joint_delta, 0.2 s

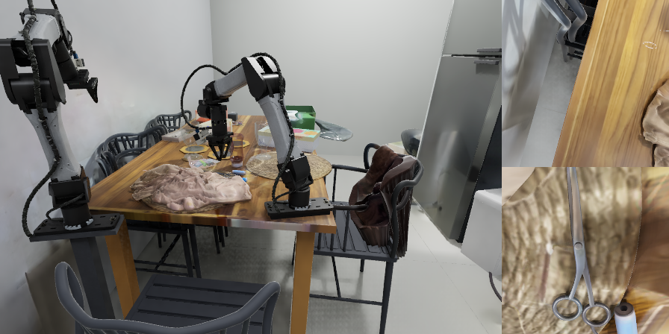R joints 34 117 94 -70 0 -22, 312 -98 81, -4 -3 -100, 83 -55 -2, 32. L joints 12 76 98 -85 6 10, 271 347 314, 46 -1 -89, 0 -100 2, 93. Camera -727 -57 451, 92 -14 -37, -15 -99 0

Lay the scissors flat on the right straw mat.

R506526448593500471499
